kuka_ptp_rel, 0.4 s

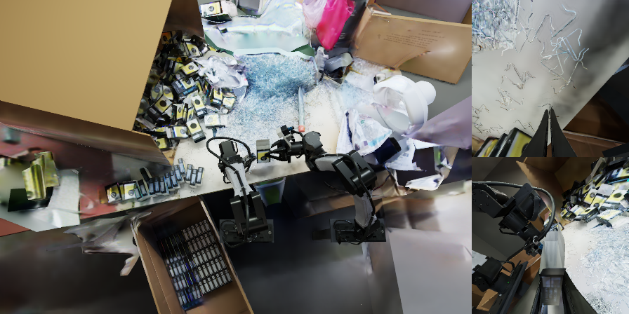R joints 32 128 58 66 -64 32, 316 150 115, -11 99 -3, 81 7 -58, 22. L joints 15 89 47 -44 0 70, 248 296 32, 8 2 -100, -82 -57 -8, 2. Camera -53 281 1437, 26 0 -97, -1 -100 0

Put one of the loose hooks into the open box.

R: GRIP(20.2)
L: PTP_REL {A1 -0.10, A2 -0.59, A3 -0.07, A4 -0.02, A5 -0.03, A6 -0.20}
L: GRIP(0.0)
